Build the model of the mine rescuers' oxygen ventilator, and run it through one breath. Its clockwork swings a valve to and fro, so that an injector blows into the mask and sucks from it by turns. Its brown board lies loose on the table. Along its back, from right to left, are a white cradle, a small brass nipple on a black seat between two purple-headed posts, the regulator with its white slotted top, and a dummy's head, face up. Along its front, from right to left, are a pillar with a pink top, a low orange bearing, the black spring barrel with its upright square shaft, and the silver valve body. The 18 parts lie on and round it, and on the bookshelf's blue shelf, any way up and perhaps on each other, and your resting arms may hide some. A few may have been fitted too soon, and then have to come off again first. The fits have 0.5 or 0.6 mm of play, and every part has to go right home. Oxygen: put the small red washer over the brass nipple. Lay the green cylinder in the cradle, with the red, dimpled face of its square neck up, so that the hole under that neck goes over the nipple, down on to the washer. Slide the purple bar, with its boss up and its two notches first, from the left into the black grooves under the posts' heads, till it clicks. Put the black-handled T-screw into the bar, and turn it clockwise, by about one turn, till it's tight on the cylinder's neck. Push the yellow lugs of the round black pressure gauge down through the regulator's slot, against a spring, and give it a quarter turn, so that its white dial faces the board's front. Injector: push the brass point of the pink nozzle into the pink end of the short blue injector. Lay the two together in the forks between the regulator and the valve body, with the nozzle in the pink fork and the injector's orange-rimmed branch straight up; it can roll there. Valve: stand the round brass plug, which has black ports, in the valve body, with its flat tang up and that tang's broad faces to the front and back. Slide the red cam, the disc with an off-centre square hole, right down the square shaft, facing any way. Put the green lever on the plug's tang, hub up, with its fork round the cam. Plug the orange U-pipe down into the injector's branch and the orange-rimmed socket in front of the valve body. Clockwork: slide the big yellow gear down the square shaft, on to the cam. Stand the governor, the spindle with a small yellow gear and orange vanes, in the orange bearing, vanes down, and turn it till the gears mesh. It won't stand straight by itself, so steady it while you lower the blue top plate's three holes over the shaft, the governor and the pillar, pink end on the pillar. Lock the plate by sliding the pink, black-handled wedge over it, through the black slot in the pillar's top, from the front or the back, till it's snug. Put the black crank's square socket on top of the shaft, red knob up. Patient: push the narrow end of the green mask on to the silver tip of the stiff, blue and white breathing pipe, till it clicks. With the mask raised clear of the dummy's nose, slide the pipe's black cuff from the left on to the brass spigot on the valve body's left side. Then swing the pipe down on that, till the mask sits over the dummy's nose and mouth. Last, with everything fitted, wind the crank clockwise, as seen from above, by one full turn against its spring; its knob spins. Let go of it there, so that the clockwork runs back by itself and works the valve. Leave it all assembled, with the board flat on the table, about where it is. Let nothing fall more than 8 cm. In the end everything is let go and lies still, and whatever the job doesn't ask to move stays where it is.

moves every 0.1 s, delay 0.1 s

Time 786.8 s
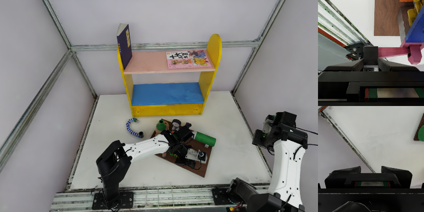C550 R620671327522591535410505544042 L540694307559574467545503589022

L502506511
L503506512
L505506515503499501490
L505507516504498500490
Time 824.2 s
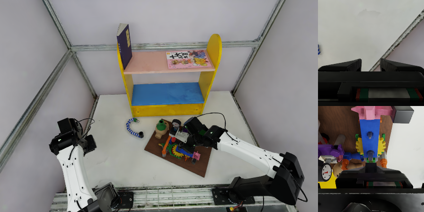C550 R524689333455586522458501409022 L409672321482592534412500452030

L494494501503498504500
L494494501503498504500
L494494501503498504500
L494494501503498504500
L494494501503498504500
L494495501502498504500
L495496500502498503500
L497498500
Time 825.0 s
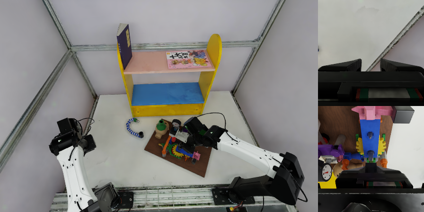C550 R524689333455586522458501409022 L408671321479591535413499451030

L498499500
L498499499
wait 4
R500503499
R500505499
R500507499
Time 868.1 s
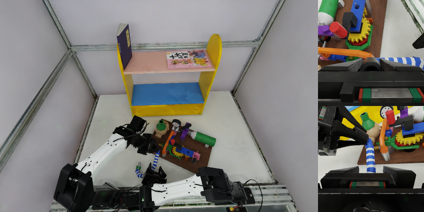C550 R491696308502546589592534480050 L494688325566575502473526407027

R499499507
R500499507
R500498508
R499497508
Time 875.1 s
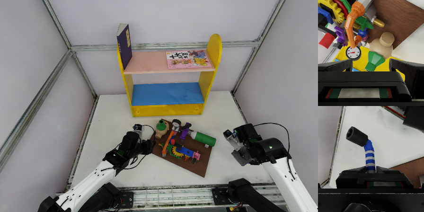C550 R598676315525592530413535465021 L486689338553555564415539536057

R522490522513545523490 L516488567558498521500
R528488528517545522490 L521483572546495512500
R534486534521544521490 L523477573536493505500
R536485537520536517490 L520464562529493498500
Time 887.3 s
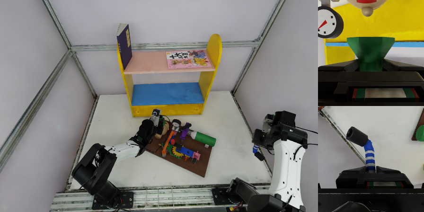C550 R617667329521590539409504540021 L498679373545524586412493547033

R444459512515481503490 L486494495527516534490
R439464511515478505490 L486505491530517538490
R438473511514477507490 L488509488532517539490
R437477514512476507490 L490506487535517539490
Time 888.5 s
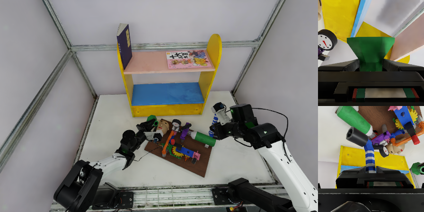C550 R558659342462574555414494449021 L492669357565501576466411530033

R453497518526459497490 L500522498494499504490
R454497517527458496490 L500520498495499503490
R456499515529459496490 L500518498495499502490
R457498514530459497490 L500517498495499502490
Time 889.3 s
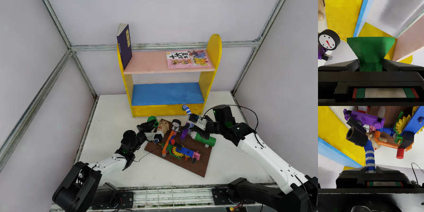C550 R535669349431560541474532409021 L492670357564504577468411531033

R464502508537461500490 L501515497496500501490
R465502508537461501490 L501515497496500501490
R466503506538462502490 L501515497496500501490
R467505505538463503490 L501515497496500501490
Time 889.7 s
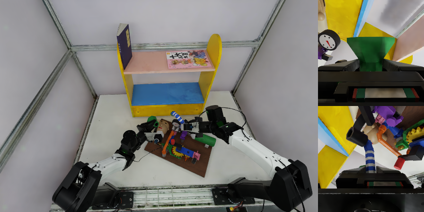C550 R526675352420552530506557418021 L492671357564504577468411532033

R467507504539463504490 L500513498497500501490
R468509504539463505490 L500509500
R468514506535467505490 L500505501
R468518507532470505490
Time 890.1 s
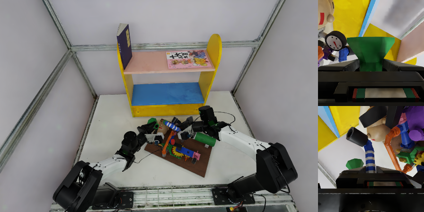C550 R517683354412545516529578445021 L492674356564507577469411534033

R474510508524478505490
R480500510517486505490
R488487509512492506490
R491483506509494506490
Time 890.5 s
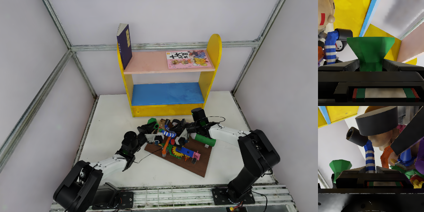C550 R512690356410542509536585462021 L492674356564507577470411534033

R494486503506495505490
R495489501503496504490
R496490501502497503490
R496491501502497503490
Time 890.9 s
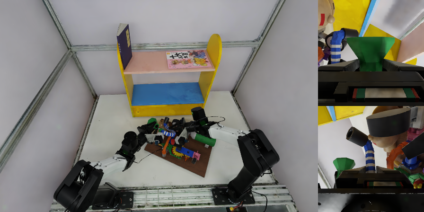C550 R511689356409541509535587466021 L492674356564507577469411533033

R496491501502497503490
R496491501502497503490
R496491501501497503490
R496491501501497503490
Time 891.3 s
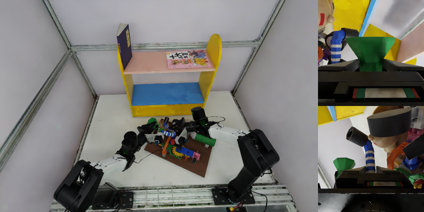C550 R511689356409540509535587466021 L492674356564507577469411534033

R497492501501497502490
R497494501
R498495500
R498496500
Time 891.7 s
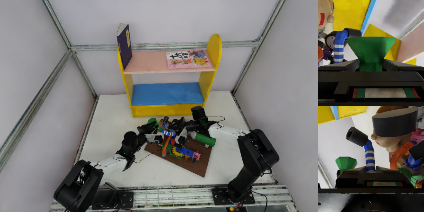C550 R510688357408539509535588468021 L492674356564507577469411534033

R499497499
R498497499
R498497499
R499497499
R499497499
R499497499
R498497499
R499497499
R499498500
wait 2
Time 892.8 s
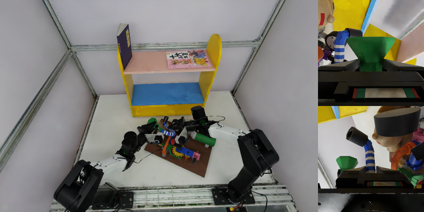C550 R510687356408539508534588468021 L492674356564507577469411534033

R499498500
R499498500
hold
hold
hold
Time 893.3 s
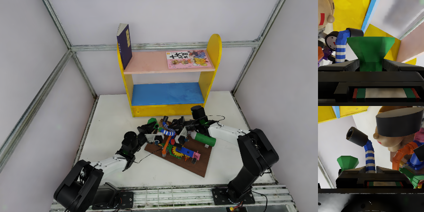C550 R510687356408538507534588468021 L492674356564507577469411534033

hold
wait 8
L501499497
L502498495
L502497495
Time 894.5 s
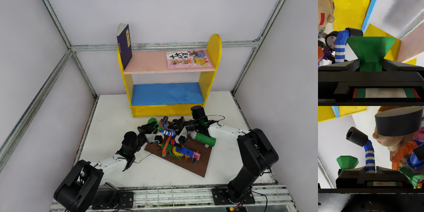C550 R510687356408538507534588468021 L493674356564507577469411534033

L502495494501500501490
L501492493
L501492493
L499494496
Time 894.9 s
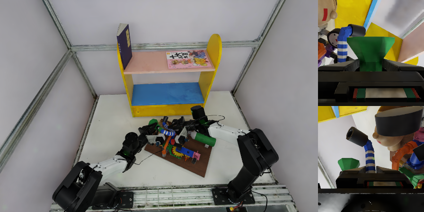C550 R510687356408538507534588468021 L494674354564507576470411534033

L498496498
L498498499
L498497499
L499496499
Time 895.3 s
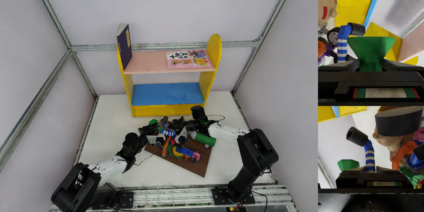C550 R510687356408538507534588468021 L494674354564508576470411535033

L499496499
L499496499
L499496499
L499496499
L499496499
L499496499
L499496499
L499497499
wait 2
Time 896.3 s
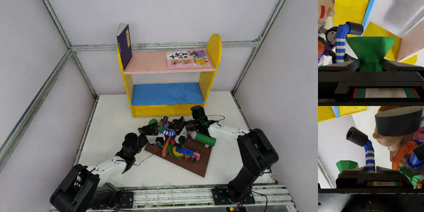C550 R510687356408538507534588468021 L494673354564507577470411534033

hold
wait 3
L501500499501500501490
L501500499
L502499498
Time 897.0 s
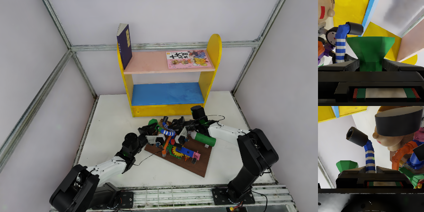C550 R510687356408538507534588468021 L494673354564507577471410533033

L502499497
L503499496
L503499496
L503499495
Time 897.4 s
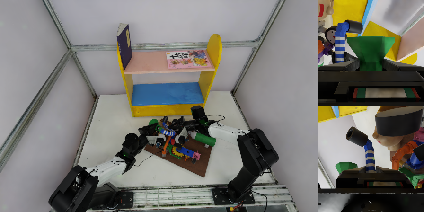C550 R510687356408538507534588468021 L495672352564507576471410532033

L503498495
L503499495
L503499495
L504499495
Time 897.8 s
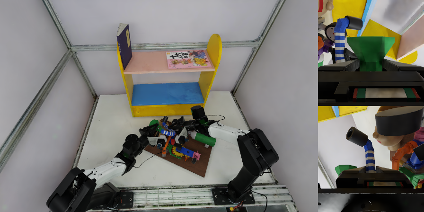C550 R510687356408538507534588468021 L495671351564507577471410532033

L504498495
L504498494
L505497493
L506497493
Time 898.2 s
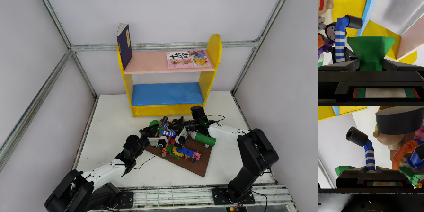C550 R509687356408538506534589469021 L496670350562507578471410532032

R501503503500503499490 L508495493501503499490
R503505505500504498490 L509494493502505498490
R503505506500504498490 L509493493502505498490
R503507508499505497490 L511491492502507498490
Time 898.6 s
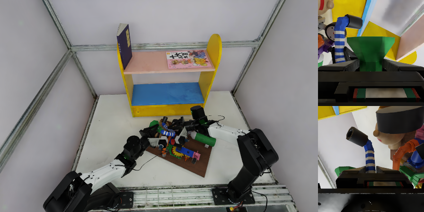C550 R509687355408538506534589469021 L496670349561507579471410532032

R504508509499506497490 L512489491503508497490
R504509509499506496490 L512489491503508497490
R505509510499507496490 L513486491504508496490
R505509510498507496490 L512484491504507496490
R505509510498507496490 L512484491504508496490
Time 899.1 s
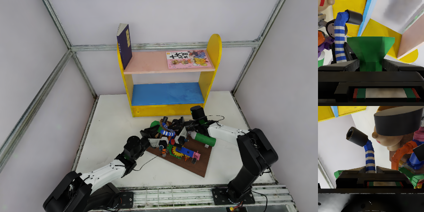C550 R509688356408539506535588467021 L497670349563508577471410532032

R506511511498508496490 L514482490505509495490
R507512513498509495490 L516479489506510495490
R507513513497509495490 L516479488506510495490
R508514515497510494490 L518477487506511494490
R508516517497511494490 L519475486507512494490
R509517517497512493490 L520474485507512493490
R509516517497511493490 L520474485507512493490
R509516517497511493490 L519474485507512493490
R509516517497511493490 L519474485507512493490
R509516517498511493490 L519474485507512493490
R509516517498512493490 L520474485507513493490
R509516517498512493490 L520474485507513493490
R509516517498512493490 L520474485507513493490
R509516517498512493490 L520474485507513493490
R510518519497513493490 L521471483508514493490
R511520521497514492490 L523469482508515492490
R513522523497515491490 L524466480509516491490
R514524524497516490490 L526463478510517491490
R515525526497517489490 L527461476510518490490
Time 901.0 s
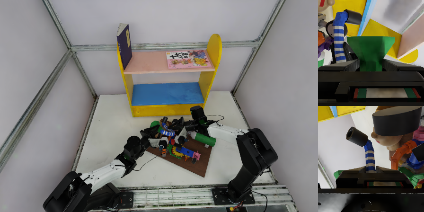C550 R509688356408539506535588466021 L497670348563508577472410532031

R516527527497518488490 L528459475511519490490
R517527528496519488490 L529458474511520489490
R518529529496520488490 L530456473512521489490
R519530530496521487490 L531453471513522488490
R519531531496521487490 L532452471513522488490
R519531531497521487490 L532452471513522488490
R519531531497521486490 L531453471513522488490
R519530531497521486490 L531453471513522488490
R519531531497521486490 L531452471513522488490
R519530531497521486490 L531452471513522488490
R519530531497521486490 L531452471513522488490
R519530531497521486490 L531452471513522488490
R519530531497521486490 L531452471513522488490
R518527528497519488490 L528457474512520489490
R516524525497517489490 L525462477510518490490
R514521521498515490490 L522467480509516491490
R513518518498513492490 L519471483508514493490
R511515515498511493490 L516476486507512494490
R510512512499509494490 L513481489505510495490
R508509509499507495490 L510485491504508496490
R507506506499505496490 L507490494503506497490
R507507506499505496490 L507490494503506497490
R505504504500504497490 L504493496502504498490
R504502502500503498490 L502496498501503499490
R504501500500502499490 L501498500501502499490
R504501500
R503499499500501500490 L499501501500501500490
R502498497500500500490 L498503502500500500490
R501496496501499501490 L497505503499499501490
R501495495501498501490 L496507504499498501490
R501495495 L496508504
R501495495 L496507504
R501495495 L497507504
R501495495 L497507504
R501495495 L497507504
R501495495 L497507504
R501495495 L497507504
R501495496 L496507504
R500495496 L496507504
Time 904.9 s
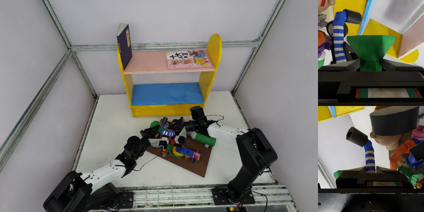C550 R509688356408539506535587466021 L497670348563507577471410532030

R500496496 L496507504
R500497496 L496508504498498502490
R500497496 L496508504498498502490
R500497496 L496508504498498502490
R500497496 L496508504498498502490
R500497496 L496508504498498502490
R500497496 L496508504498498502490
R500497496 L496508504498498502490
R500497497 L497508504498498502490
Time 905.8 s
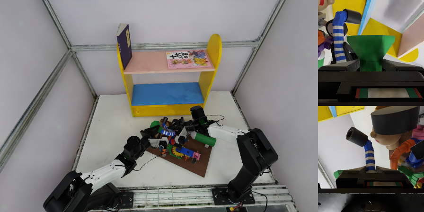C550 R510688356408539506535587466021 L497670348564507577472410532030

R499497497 L497507503498498501490
R499496497 L496506503
R498495497501498502490 L496505503
R498495497501498502490 L496505503
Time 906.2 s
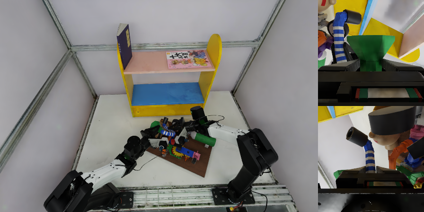C550 R510688356408540506535587465021 L497671348564508576472410533030

R498495497501498502490 L496505503
R498495497501498502490 L496504503
R498494497501498502490 L496504503
R498494497501498502490 L496504503
R499498499500499501490 L498502501499499500490
R500501501499500500490 L500500499500500500490
L500500499500500500514
L500500499500500500513
L500501499500500500510
hold
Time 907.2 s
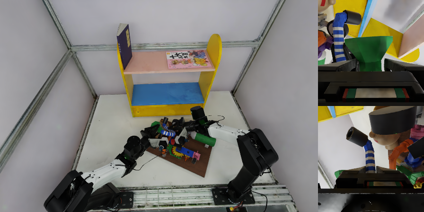C550 R510688355408540506535587465021 L497671349564508577472410532042

R500502501
R500502501
R499501502
R500501502
R500501501 L497499495
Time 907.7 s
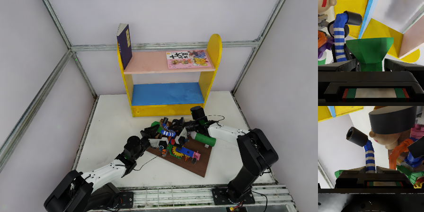C550 R510688355408540506535587465021 L497671349564508577472410533042

R500501502 L493498490
R499501502 L485496480
R499501502 L478493472
R499501502 L471490472500498500500
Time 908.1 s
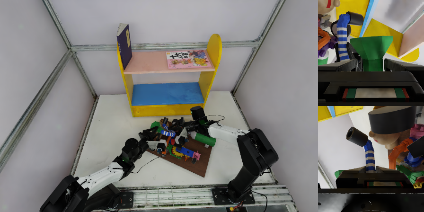C550 R510688355408540505535587465021 L493670343564506577471409531042

R499501502 L467490475499496502500
R496489502496505497490 L454482483490489502500
R494477501492509495490 L442478488480483502500
R487468503483520490490 L434474494469476499500
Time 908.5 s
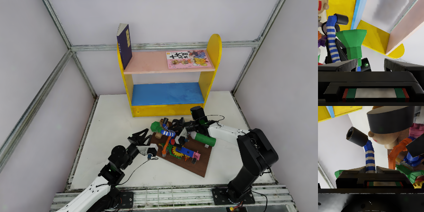C550 R510687355409542506536585461021 L479659337555504583466410526042

R482462504477529487490 L432474495461471494500
R480471505472538485490 L436492496453468490500
R483485506468544484490 L438506494450466487500
R487499509468550486490 L442514492451464483500
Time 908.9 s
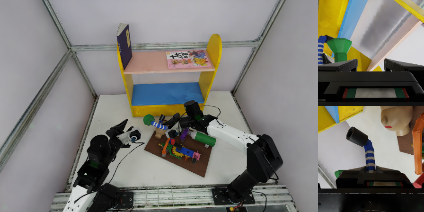C550 R500673353416552516532571438021 L458642338528525593448423537042

R488503511471554487490 L443514488455463481500
R487507514476558492490 L446514483460461479500
R486509516480560495490 L447512480465459478500
R487512518485562500490 L449516477469457477500
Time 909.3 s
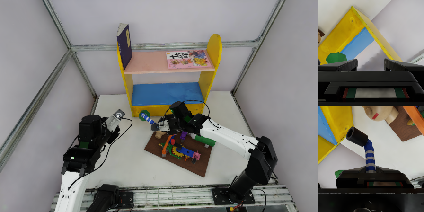C550 R492672350433566533505549413021 L439642339500558582421450535042

R487510520491563504490 L449518474473455477500
R486508521497563510490 L447531469478453477500
R485505520502563514490 L447540465482452477500
R485506520508561520490 L453552461486452476500
